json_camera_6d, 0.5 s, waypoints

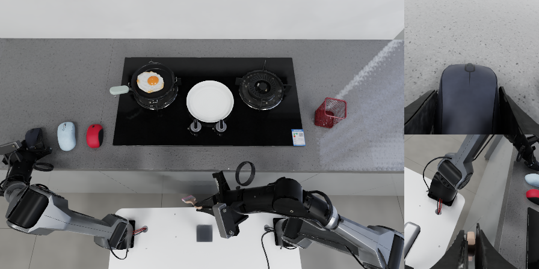R -3 181 635, -84 23 50, -28 -96 -2, 5. L -620 26 924, -23 -65 73, 97 -25 8, 52. Camera 893, -1 -36 -93
{"right": {"position": [-0.003, 0.181, 0.635], "rotation": [-0.475, 0.152, -0.867, -0.276, -0.961, -0.017], "gripper": 0.005}, "left": {"position": [-0.620, 0.026, 0.924], "rotation": [-0.127, -0.723, -0.679, 0.966, -0.246, 0.081], "gripper": 0.052}}

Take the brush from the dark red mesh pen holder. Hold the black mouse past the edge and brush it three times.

{"right": {"position": [-0.003, 0.180, 0.635], "rotation": [-0.468, 0.151, -0.871, -0.274, -0.961, -0.020], "gripper": 0.000}, "left": {"position": [-0.613, 0.018, 0.909], "rotation": [-0.080, -0.714, -0.695, 0.974, -0.203, 0.097], "gripper": 0.080}}
